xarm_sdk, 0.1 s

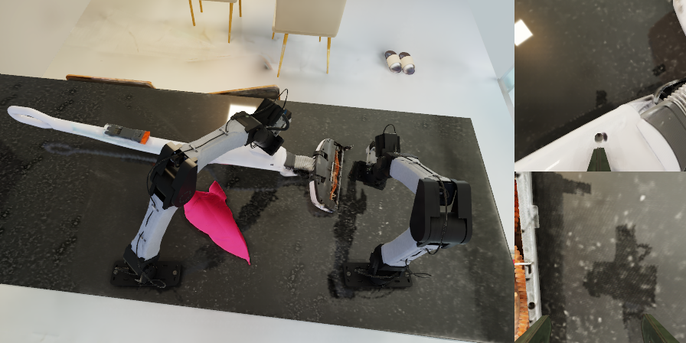R 316 -338 47, 32 13 -94, -19 -96 -19, 70. L 412 -36 113, 37 -34 -87, -68 -73 -1, 0. Camera -198 28 989, 50 -1 -87, 0 -100 1
right.set_servo_cartesian([316.2, -338.4, 46.8, -168.3, -16.2, -14.4])
right.set_gripper_position(643)
left.set_servo_cartesian([411.8, -35.9, 112.8, -179.6, -30.1, -43.0])
left.set_gripper_position(0)

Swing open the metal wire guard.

right.set_servo_cartesian([320.6, -327.6, 54.8, -168.5, -16.4, -14.5])
right.set_gripper_position(641)
left.set_servo_cartesian([400.2, -30.9, 85.7, -179.9, -25.5, -43.7])
